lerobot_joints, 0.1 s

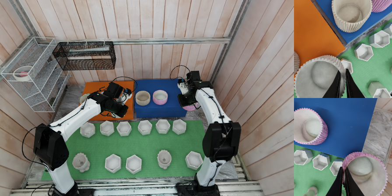R joints 2 103 96 -59 -6 -13, 426 -276 181, 40 12 -91, 27 -96 -1, 8. L joints -31 106 93 -50 4 4, 390 61 163, 37 -29 -88, -59 -81 2, 10. Camera -120 -64 885, 64 -1 -77, -3 -100 -1
{"right_j1.pos": 2.3, "right_j2.pos": 103.0, "right_j3.pos": 95.6, "right_j4.pos": -58.6, "right_j5.pos": -5.7, "right_j6.pos": -13.3, "right_grip.pos": 9, "left_j1.pos": -30.5, "left_j2.pos": 105.8, "left_j3.pos": 93.4, "left_j4.pos": -49.7, "left_j5.pos": 3.8, "left_j6.pos": 4.2, "left_grip.pos": 11}

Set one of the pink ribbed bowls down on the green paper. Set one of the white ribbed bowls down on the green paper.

{"right_j1.pos": -3.0, "right_j2.pos": 94.9, "right_j3.pos": 87.2, "right_j4.pos": -58.3, "right_j5.pos": -12.1, "right_j6.pos": -26.9, "right_grip.pos": 2, "left_j1.pos": -32.8, "left_j2.pos": 96.1, "left_j3.pos": 83.7, "left_j4.pos": -46.9, "left_j5.pos": 1.1, "left_j6.pos": 0.2, "left_grip.pos": 5}
